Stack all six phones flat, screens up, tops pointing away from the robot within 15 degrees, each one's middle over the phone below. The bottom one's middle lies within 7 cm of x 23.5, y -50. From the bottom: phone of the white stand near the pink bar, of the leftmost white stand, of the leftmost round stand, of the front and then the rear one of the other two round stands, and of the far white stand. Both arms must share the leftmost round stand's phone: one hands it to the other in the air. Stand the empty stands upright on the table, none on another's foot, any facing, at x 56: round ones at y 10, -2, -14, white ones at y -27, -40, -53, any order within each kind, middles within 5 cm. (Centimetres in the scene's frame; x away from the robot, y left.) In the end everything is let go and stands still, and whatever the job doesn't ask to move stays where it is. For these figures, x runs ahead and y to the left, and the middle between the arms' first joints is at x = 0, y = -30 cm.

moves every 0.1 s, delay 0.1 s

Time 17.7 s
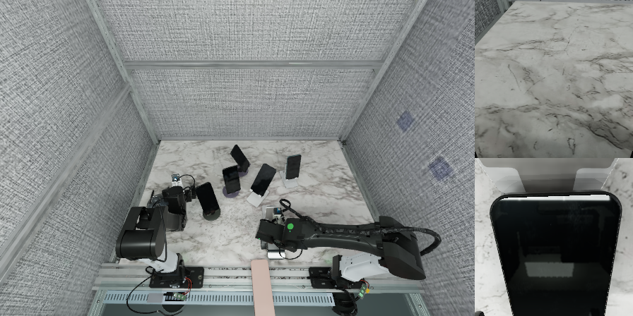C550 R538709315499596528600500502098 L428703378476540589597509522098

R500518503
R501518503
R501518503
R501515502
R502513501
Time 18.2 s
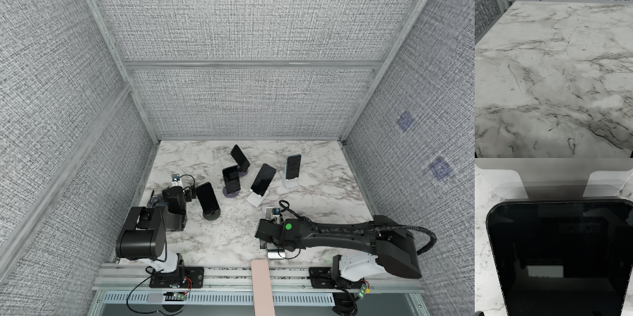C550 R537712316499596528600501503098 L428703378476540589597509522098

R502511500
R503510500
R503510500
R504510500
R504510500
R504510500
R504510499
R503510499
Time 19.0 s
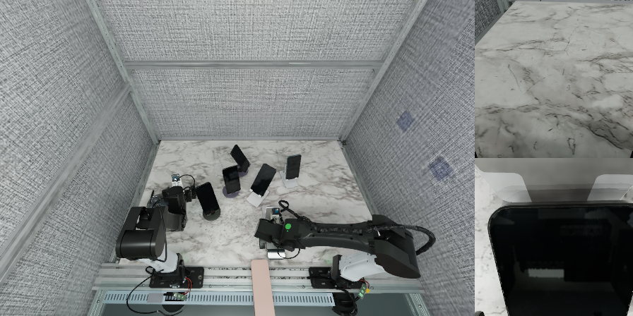C550 R537713316498596528600501503098 L428703378476540589597509522098

R503509499
R502507500
R502507500
R502507500
R502507499
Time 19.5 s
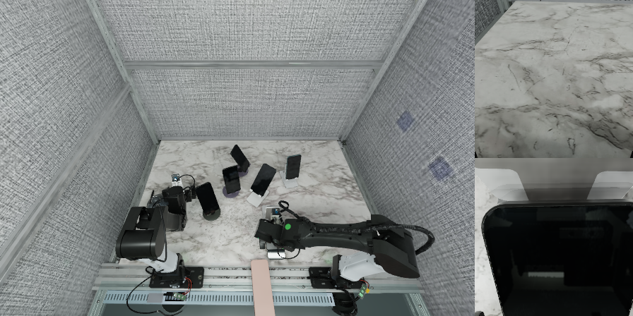C550 R537713316498596528600501504098 L428703378476540589597509522098

R503507499
R503506499
R503506499
R503506499
R502506499
R502506499
R502506500
R502505500
R502505500
R502504500
R501504500
R501504500
R502504500
R501504500
R501504500
R501504500
R501504500
R501504500499500499460
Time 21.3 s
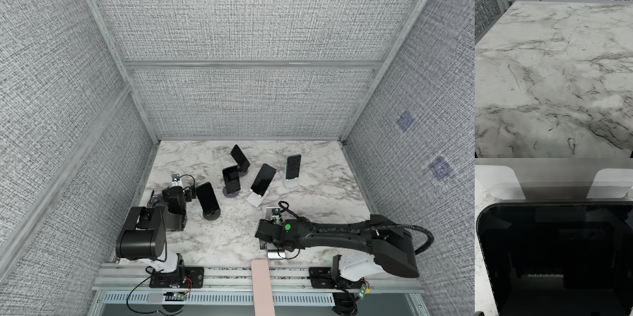C550 R537714316499596528600500504089 L428703378476540589597509522098

R501504500499500499460
R501502500499500499460
R501502500500500499460
R501502500500500499460
R501502500500500499460
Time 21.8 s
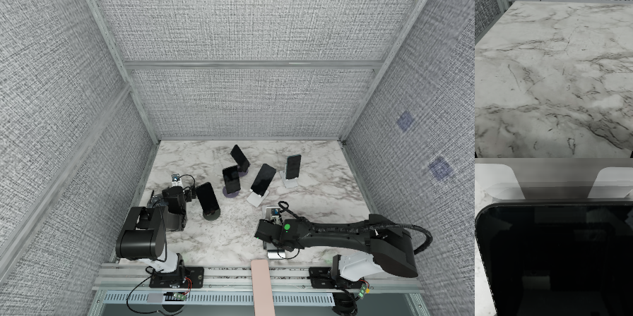C550 R537714316499596527600500504071 L428703378476540589597509522098

R501502500
R501502500
R501502500
R501502500
R500490502501500500490
R498478504502500501490
R498466504
R496456505502500502490
R496448505503500504490
R499445504503500504490
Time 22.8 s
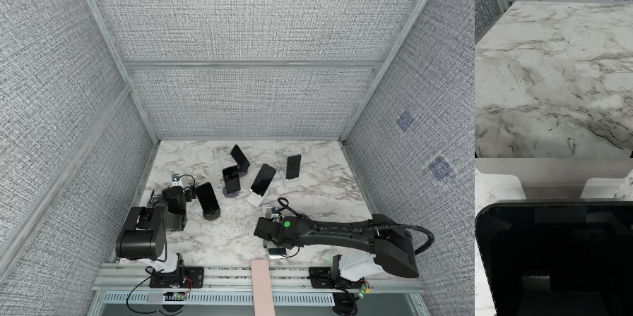C550 R536705317500596527600499504071 L428703378476540589597509522098

R502465500501500502490
R504484497500500500490
R505495497
R502495498
R501495499
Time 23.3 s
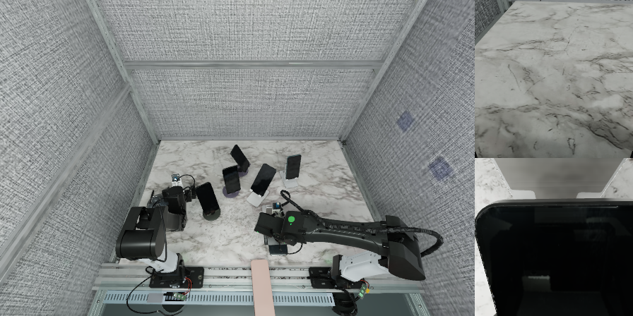C550 R537701316501596527600498504071 L428703378476540589597509522098

R501495499
R501494499
R501494499
R500494499
R500494499
R500494499
R500494499
R500494499
R500494499
R499494500
R499494501
R499495501
R498495501
R521486496498500502490
R545478491495500502490
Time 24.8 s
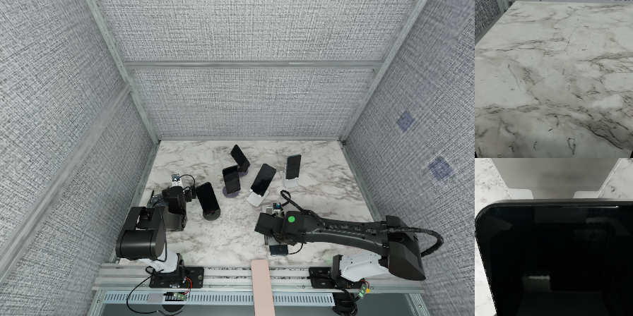C550 R540700316500597526600499504071 L428703378476540589597509522098

R563476492492501501490
R569481495490500499490
R560499509487498497490
R549512521485496498490
R532519538486494500490
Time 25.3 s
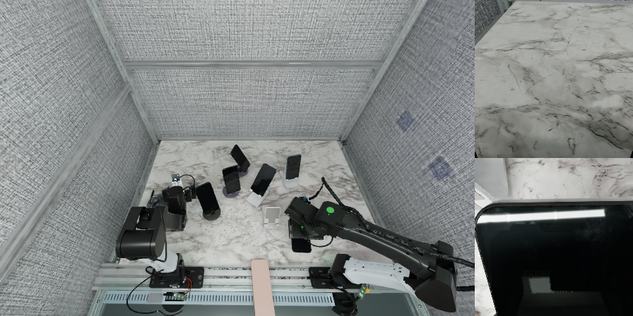C550 R566695321501599513600500491071 L428703378476540589597509522098

R517519549489491503490
R502525554491489505490
R494526559495489507490
R491533543498491507490
R493541525498493506490
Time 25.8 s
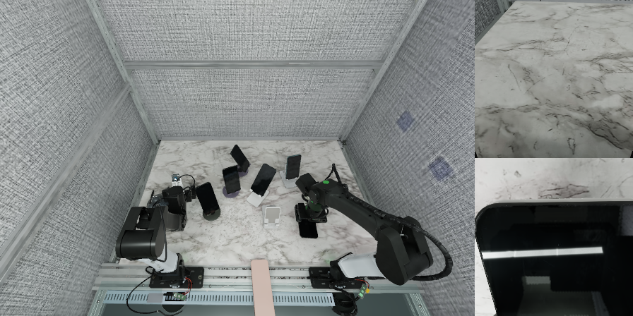C550 R571709337501600496600498495071 L428703378476540589597509522098

R495535511500495503490
R496531504501497502490
R496521505502499502490
R496516507503499502490
R496510506502499502490
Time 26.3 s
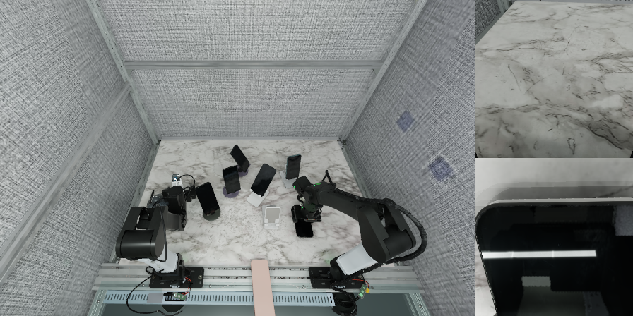C550 R571719338501600495600499497071 L428703378476540589597509522098

R497507503
R498506504501499501490
R499504505502499500490
R499504505
R499504505
R499504505
R499505505
R499504505
R499504504
R499504504
R499504504
R499504504
R500504504
R499504504
R499504504
R500504504
R500504504501500500529
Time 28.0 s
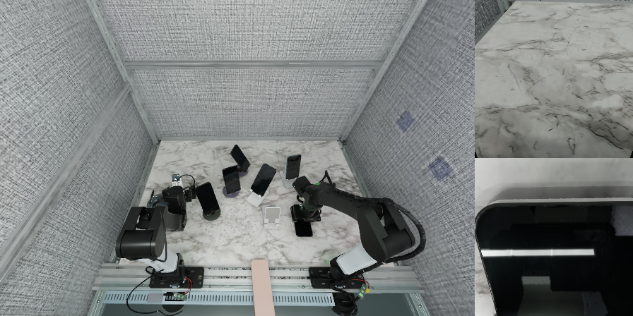C550 R571719338500600496600500498071 L428703378476540589597509522098

R500504503501500500529
R500504503501500500525
R500500500
R500500500
hold
hold
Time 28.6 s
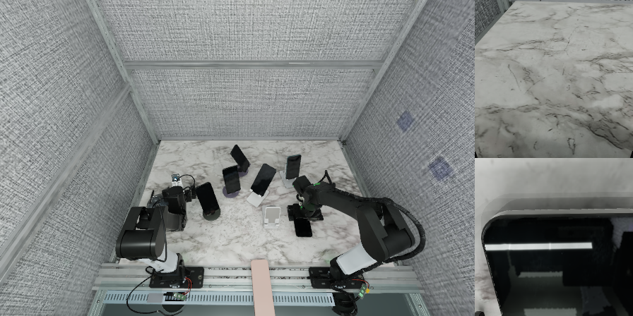C550 R571719339500600498600500498098 L428703378476540589597509522098

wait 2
R501481501501501500500
R501462502
R496440505505502499500
R493425505508503498500
R489420501510505497500
R486422496509506495500
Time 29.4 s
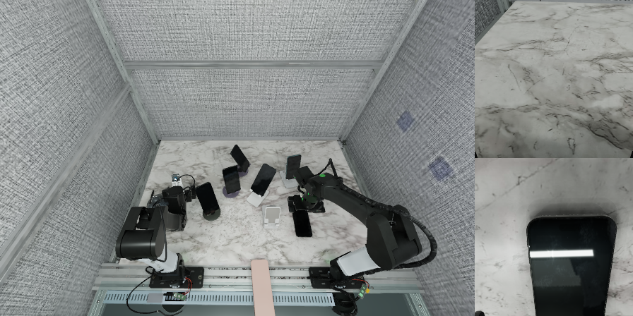C550 R568699345500600508600500497098 L428703378476540589597509522098

R483429497510508493500
R481434500511511492500
R478438503515513491500
R476441507519515491500
R474448509522517491500
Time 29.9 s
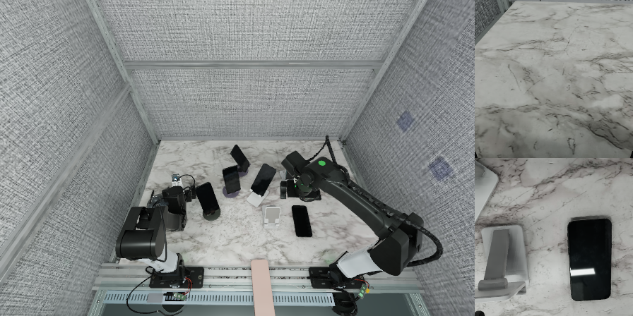C550 R552671348508596528599495489098 L428703378476540589597509522098

R475451513525518491500
R475459515527518491500
R476464517529518491500
R476473517530518492500
R475478518531517493500
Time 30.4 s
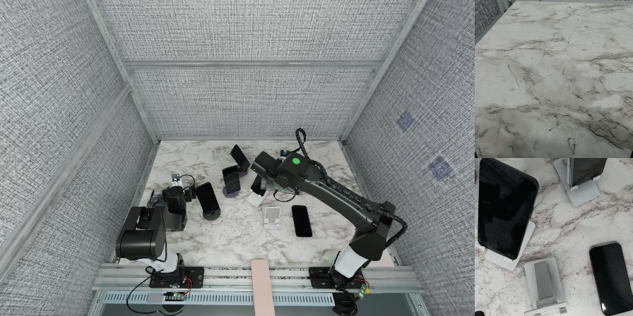C550 R538660353521584551596491475098 L428703378476540589597509522098

R471491520533517495500
R466501522535516497500
R470525519533514496500
R474542517530512495500
R487529512523508497500
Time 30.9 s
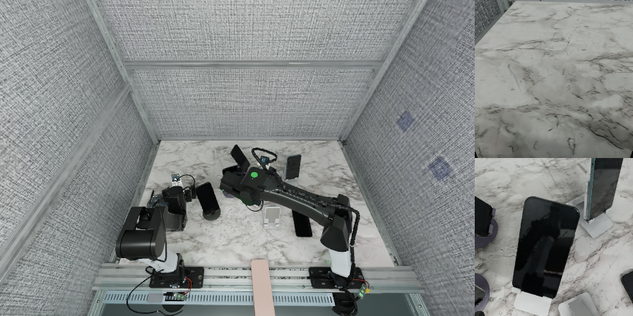C550 R523673358539560570590491457098 L428703378476540589597509522098

R495510509517505499500
R500491504509503505500
R502485500503502506500
R503487498501501505500
R503486498501501504500
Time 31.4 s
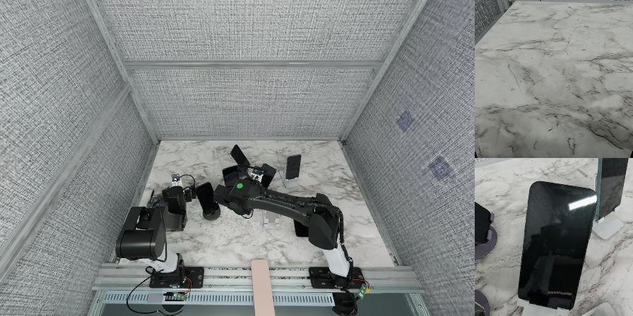C550 R522678359541556572589494454098 L428703378476540589597509522098

R503486498501501504500
R503486498501501504500
R503485498501501504500
R503485498502501503500
R503485498502501503500
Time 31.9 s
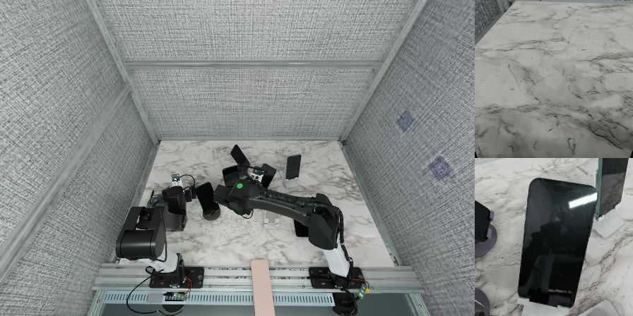C550 R521678359541557572589494454098 L428703378476540589597509522098

R503485499502501503500
R504485499502501503500
R504485499501500503500
R503485499501500503500
R503485498501500503500
R503485498502500503500
R508489512498505505500
R513494525494510508500
R513494526494510507500
